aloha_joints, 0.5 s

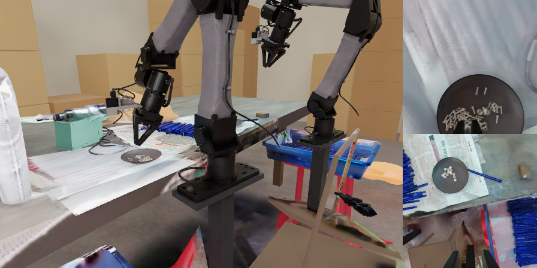R joints -3 67 81 -79 0 -1, 245 -257 261, 41 -1 -91, -2 -100 0, 24. L joints -3 86 50 -49 -23 -71, 260 311 65, 10 40 -91, 94 -35 -5, 8. Camera -369 628 267, 73 -63 -27, -66 -75 -2
[-0.049, 1.495, 0.879, -0.854, -0.408, -1.233, 0.09, -0.044, 1.175, 1.415, -1.379, 0.005, -0.023, 0.26]

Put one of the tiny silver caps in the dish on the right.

[-0.052, 1.490, 0.876, -0.840, -0.418, -1.234, 0.04, -0.044, 1.175, 1.415, -1.379, 0.005, -0.023, 0.27]
